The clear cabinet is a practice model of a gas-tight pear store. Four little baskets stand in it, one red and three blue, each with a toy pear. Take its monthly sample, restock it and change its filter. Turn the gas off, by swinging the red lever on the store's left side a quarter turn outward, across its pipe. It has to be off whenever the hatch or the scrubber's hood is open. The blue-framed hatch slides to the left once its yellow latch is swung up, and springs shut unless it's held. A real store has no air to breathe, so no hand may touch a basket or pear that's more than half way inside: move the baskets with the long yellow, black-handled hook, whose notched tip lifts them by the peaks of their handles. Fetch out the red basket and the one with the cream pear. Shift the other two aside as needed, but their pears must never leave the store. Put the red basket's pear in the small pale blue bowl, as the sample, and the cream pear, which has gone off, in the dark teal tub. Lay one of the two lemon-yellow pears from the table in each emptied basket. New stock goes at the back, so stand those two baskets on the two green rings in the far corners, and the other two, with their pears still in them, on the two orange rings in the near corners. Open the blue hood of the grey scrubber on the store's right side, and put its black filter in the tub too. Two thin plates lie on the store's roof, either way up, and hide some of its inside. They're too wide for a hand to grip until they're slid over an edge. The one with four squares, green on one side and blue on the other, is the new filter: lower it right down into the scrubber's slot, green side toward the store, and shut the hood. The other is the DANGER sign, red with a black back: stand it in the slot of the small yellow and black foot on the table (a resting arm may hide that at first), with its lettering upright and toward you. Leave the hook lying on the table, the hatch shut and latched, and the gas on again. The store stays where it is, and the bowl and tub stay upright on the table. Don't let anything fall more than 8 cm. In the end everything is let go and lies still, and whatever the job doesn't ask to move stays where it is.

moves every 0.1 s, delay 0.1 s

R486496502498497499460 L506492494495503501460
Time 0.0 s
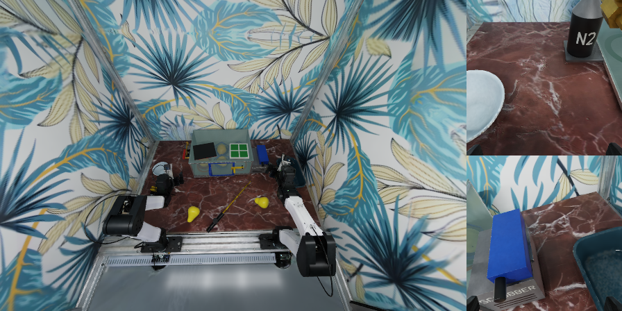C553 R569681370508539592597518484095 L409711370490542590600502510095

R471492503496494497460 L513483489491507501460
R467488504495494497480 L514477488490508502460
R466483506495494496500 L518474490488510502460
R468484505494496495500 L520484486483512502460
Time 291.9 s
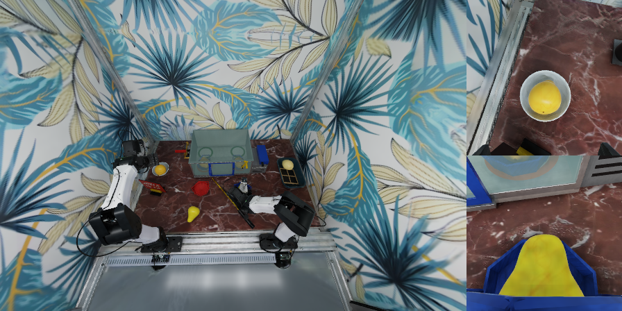C553 R520721348508565576599500489055 L385676368482579559596501528083

R500502502 L519478477500504499500
R500502502 L521488475500505499500
R500502502 L526497472500506499500
R500502502 L532498466501507499500
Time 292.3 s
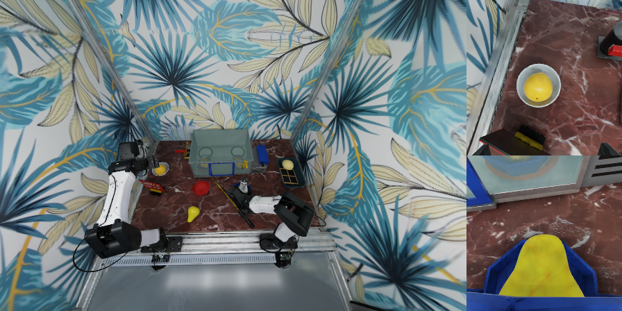C553 R520721348508565576599500489055 L391669360484577562597501524083

R500502502 L525497473501505499500
R500502502 L523497474501504499500
R500502502 L523502473501504499500
R500502501 L529505466500505499500
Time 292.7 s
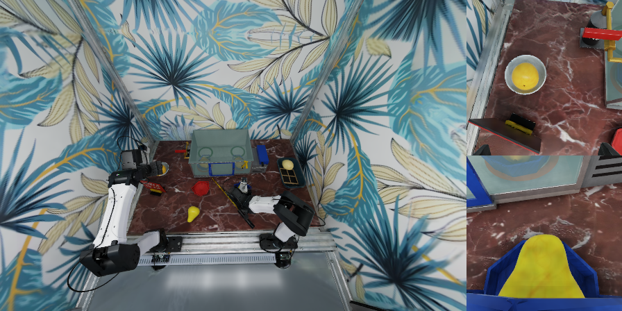C553 R520721348508564576599501489055 L400667352489575566598500517083

L520501473501503499500
L519500474501503500500
L520503472500503500500
L525505466500504500500
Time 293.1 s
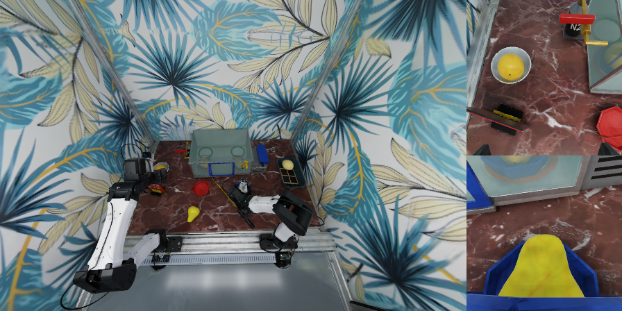C553 R520721349508564577599501489055 L408667343494572569599499511083

L517503473
L515502473500500500500
L517505472500500501500
L522506467500502501500
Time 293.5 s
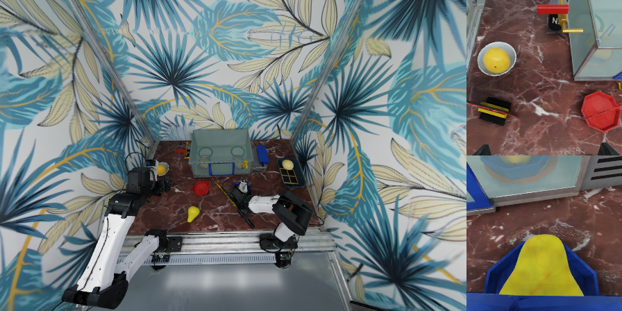C553 R520721349509563577599500488055 L417666334499570572600498503083

L512505474
L508503474500496502500
L509504472500496502500
L516505466501499503500
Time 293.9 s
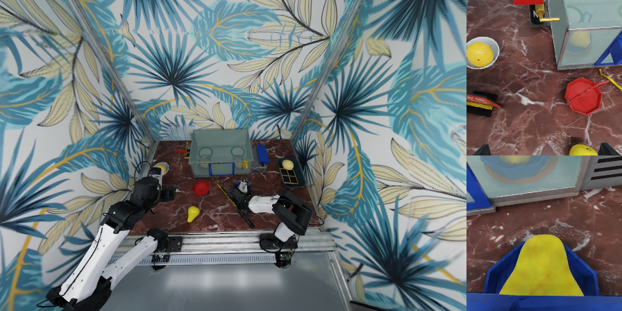C553 R520721349509563577599500488055 L426666324506568573600497495083

L503503475502494503500
L498503477503491504500
L498502478505490504500
L508502472506495504500
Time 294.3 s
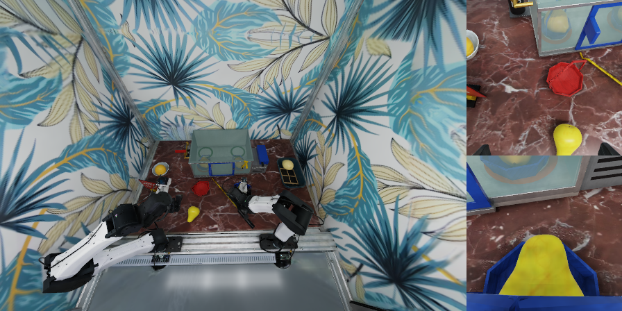C553 R520721349509563577599500488055 L435669314511569572599498487083

L507506477508493502500
L504510484509490498500
L505515487509490495500
L501512493508492496500
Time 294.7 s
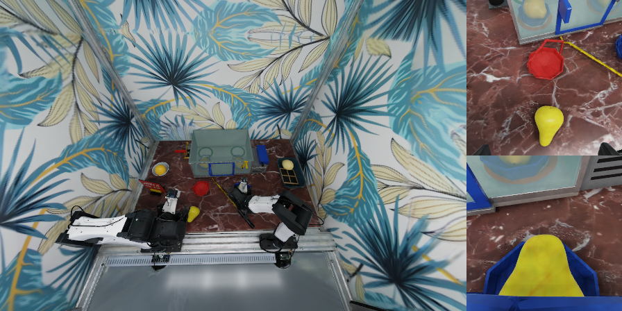C553 R520721349509563577599500488055 L444674304515568572598499481083

L497519497508494500500
L492526502507495502500
L490535502507497506500
L495521502506499503500
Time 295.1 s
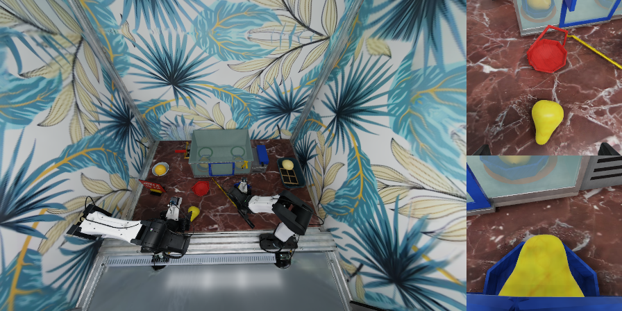C553 R520721349509563577599500488055 L444684301511566574599500486083

L499521502506500501500
L501526502505500500500
L501536502506500502500
L502525502505500501500
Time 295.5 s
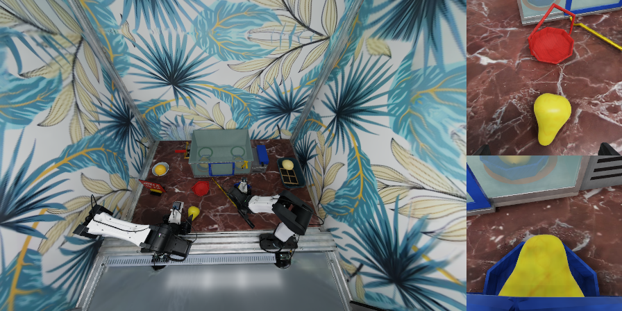C553 R520721349509563577599500488055 L443694300509566575599501487083

L505521502506501500500
L505518502506501498500
L503520503507502500500
L502516503506501500500
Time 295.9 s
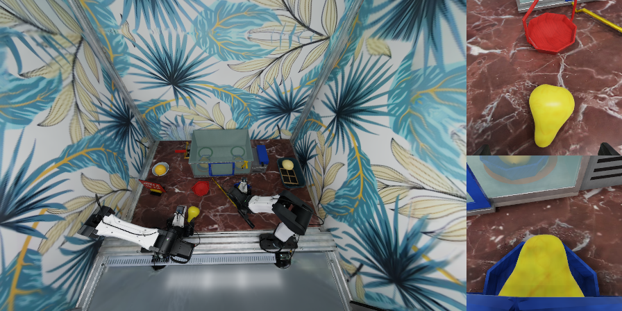C553 R520721349509563577599500488055 L444704300509565576599502487083

L502512504506501500500
L502508504506501500500
L501506504506502501500
L500502504506502501500
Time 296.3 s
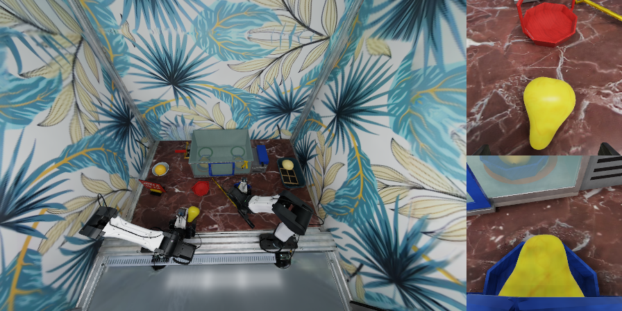C553 R520721349509563577599500488055 L445710299510564576599501487083

L498498504506501502500
L497496505506501503500
L498496503504501502500
L499498502502501501500
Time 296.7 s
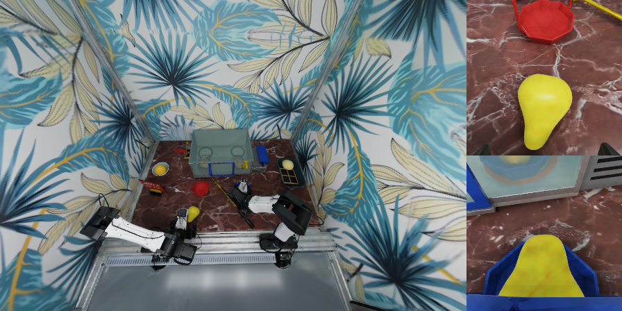C553 R520721349509563577599500488055 L446712299511563577599499486083

L500499500500500501500
L500500498498500501500
L498500499
L496499500500500504500
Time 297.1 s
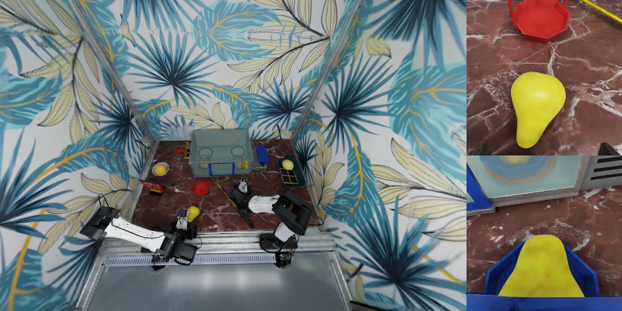C553 R520721349509563577599500488055 L447712298513564575599495486083

L496498501501501504500
L495498501501501505500
L495498501502501505500
L495497502502501505500
L495497502502501505500
L494497502502500505500
L495497502502501505500
L495497502502501505500
L495497502502500505500
L495497502502501505500
L495497502502501505500
R501500500500500500527 L499502515504501503508
